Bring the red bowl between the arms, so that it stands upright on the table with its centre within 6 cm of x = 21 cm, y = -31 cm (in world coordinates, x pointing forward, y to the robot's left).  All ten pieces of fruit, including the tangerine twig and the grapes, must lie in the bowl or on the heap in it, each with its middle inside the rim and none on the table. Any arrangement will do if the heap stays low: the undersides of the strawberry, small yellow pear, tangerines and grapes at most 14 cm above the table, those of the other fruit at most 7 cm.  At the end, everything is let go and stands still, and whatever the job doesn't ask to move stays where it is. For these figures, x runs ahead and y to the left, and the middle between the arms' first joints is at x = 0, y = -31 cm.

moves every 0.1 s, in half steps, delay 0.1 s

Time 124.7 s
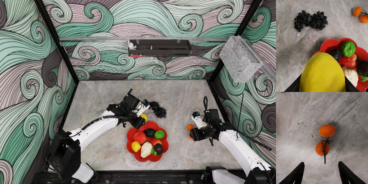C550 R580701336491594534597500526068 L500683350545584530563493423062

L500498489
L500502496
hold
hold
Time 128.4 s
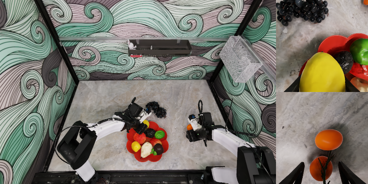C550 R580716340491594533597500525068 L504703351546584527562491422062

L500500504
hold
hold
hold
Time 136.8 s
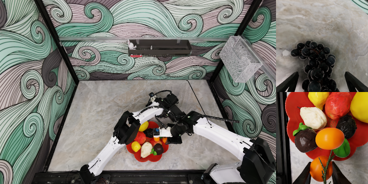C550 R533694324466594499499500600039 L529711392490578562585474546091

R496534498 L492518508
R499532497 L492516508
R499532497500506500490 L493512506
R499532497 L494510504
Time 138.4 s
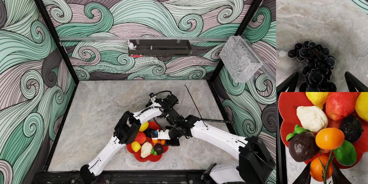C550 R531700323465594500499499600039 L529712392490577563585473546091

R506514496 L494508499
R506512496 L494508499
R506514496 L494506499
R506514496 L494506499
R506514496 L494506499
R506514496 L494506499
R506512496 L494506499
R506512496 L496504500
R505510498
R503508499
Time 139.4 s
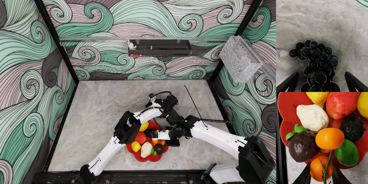C550 R531701323465594500500500600039 L528713392489577562585475546091

R503506499
R503506499
R503506499
R503506499
R503506499501502498514 L499498502500498500460
R503506499501502498513 L499498502500498500460
R504504502501502498512 L499498502500500500460
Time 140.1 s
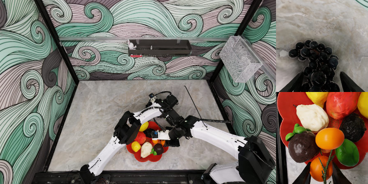C550 R531701323465594500500500600045 L528713392489577563585474547063

R504504502 L502502496498502499460
R504504502 L502502495498502499460
R504504502 L502502495497502501460
R504504502 L502502495497502501460
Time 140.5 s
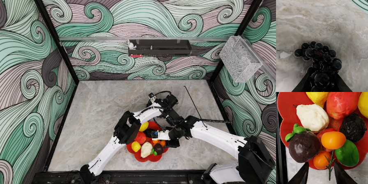C550 R531701323465594500500500600051 L528713393488576563584474547045

R504504502 L502502495
R504498502 L502502495
R504492502 L502502495
R504478500 L502502495
R506462501 L502502495
R516448503503506499500 L502488495
R524440504504510502500 L502474495
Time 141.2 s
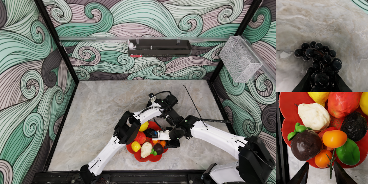C550 R532700322466594498500502600051 L528713393488576563584474547045

R536446498504514502500 L501446492
R542454499504516502500 L502418490
R538464497502514501500 L505404489
R537472496503514499500 L500398474500504496490
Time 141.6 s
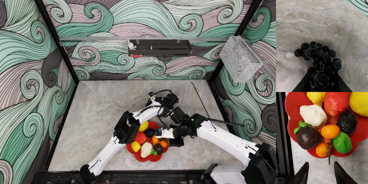C550 R536693322465594502506500600051 L527708392487577562585476547045

R537476496501514498500 L494396458500506496490
R541480496501514498500 L489384449500508496490
R534484497501510498500 L497384457503508493490
R536488494500510500500 L501382448505514489464
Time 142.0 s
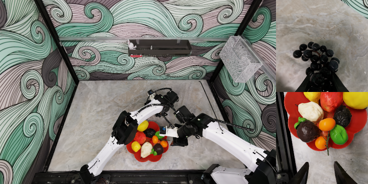C550 R540690322465593505512500599051 L524700389485578560586480547037

R536490492500510500500 L496394435504518491466
R541490492500512500500 L490400423503522493466
R533490490500508500500 L504406445506518487466
R531492489500506500500 L507406444509518484490
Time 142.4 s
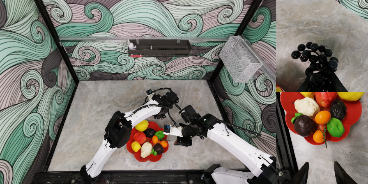C550 R545689322465593507519499598051 L520691379487579560589482542036

R533494488500506500500 L503412438509520484490
R538492488500508500500 L492418422506522487490
R529492489 L502420440506520485490
R529492489500504500500 L505420439507520484490
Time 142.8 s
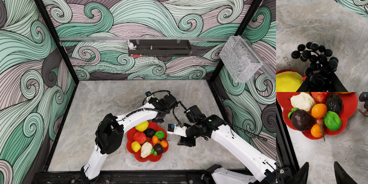C550 R550688322466593510525499597051 L518685369492579561592482535036

R532496488500504500500 L498428434506520485490
R537496486499506502500 L489434416505522489490
R528494486 L497436433506518487490
R528494486501504503500 L497438433505518485490
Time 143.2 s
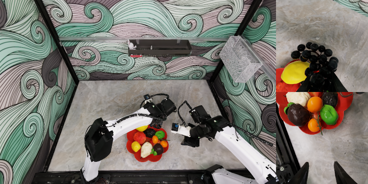C550 R555687322466593512530499595051 L515679359498579562594481527035

R528494486501504503500 L494444430504518486490
R534494487501506503500 L485452415503522488490
R525494487 L494452430503518488490
R523496486499502502500 L490460428503518488490
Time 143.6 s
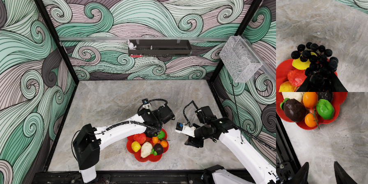C550 R559687322466593515535498594051 L512676348504578562596480519035

R526498485499502502500 L486470426503518488490
R531496485499506502500 L477482413502520490490
R524496484 L489476430503518488490
R520496485499500502500 L496478444502514486490
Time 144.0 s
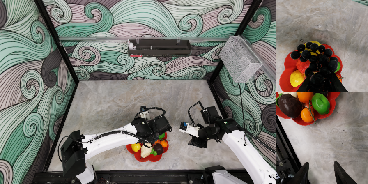C550 R564686321467593516540498592051 L508676336509579561598481510035

R517498486498500504500 L499486454502510486490
R517498486 L494494454501510487490
R515496487499500502500 L498492455502510486490
R510496487 L500484465503508484490
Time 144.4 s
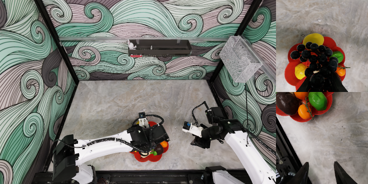C550 R567686321467593517543499590051 L506678329512579560598482504035

R507496488501498503500 L503480473503506484490
R505496489 L506478481503504484490
R505496489 L505480483503502484490
R503498488501498503500 L505480483502502486490
